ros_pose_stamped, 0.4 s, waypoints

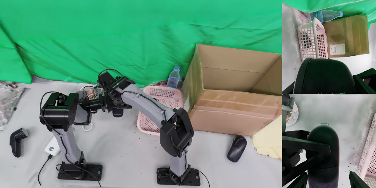R 291 67 167, 30 10 -95, 13 -99 -6, 69. L 337 85 125, 28 -96 -2, -11 -6 99, 76. Camera -109 -40 877, 55 0 -84, 4 -100 2
right_pose: {position: {x: 0.2906, y: 0.0665, z: 0.1671}, orientation: {x: -0.985, y: -0.060, z: -0.157, w: 0.041}}
right_gripper: {position: 0.0694}
left_pose: {position: {x: 0.3368, y: 0.0851, z: 0.1249}, orientation: {x: 0.713, y: 0.057, z: 0.141, w: 0.684}}
left_gripper: {position: 0.0763}

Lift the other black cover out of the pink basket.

right_pose: {position: {x: 0.2769, y: 0.0230, z: 0.1857}, orientation: {x: -0.987, y: -0.058, z: -0.130, w: 0.070}}
right_gripper: {position: 0.0703}
left_pose: {position: {x: 0.3387, y: 0.0828, z: 0.1216}, orientation: {x: 0.734, y: 0.110, z: 0.161, w: 0.650}}
left_gripper: {position: 0.0358}
